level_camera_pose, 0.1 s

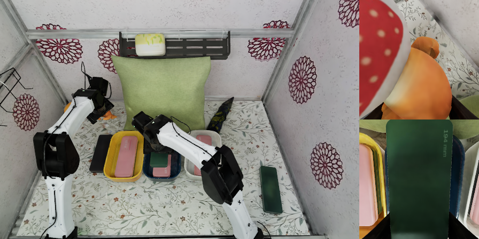R -83 747 460, -1 95 31, 100 1 1, 70. L -380 739 655, -29 85 44, 65 -17 74, 69. Camera 878, 0 77 64, 100 0 0
R479687365499595531600501501070 L405685414471585544565483574069

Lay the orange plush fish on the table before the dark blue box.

R480688366502595531600498499029 L405687414470585543565485575028
